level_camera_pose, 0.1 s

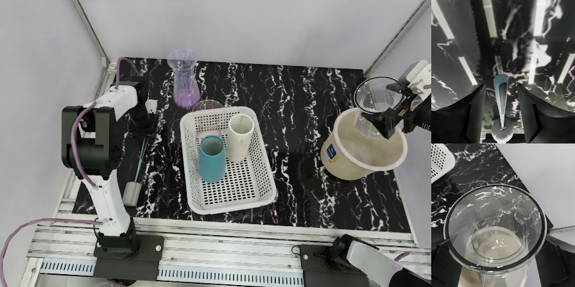R 371 436 329, -51 38 77, 62 -44 64, 77. L -245 789 401, 0 100 -1, 100 0 -9, 38. Camera 810, 1 89 45, 100 -2 0
R593609332449538577562456564077 L439697350500600499600500491038

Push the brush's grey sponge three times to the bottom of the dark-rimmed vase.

R602610336463539584554436554036 L438687352499600499600501495039
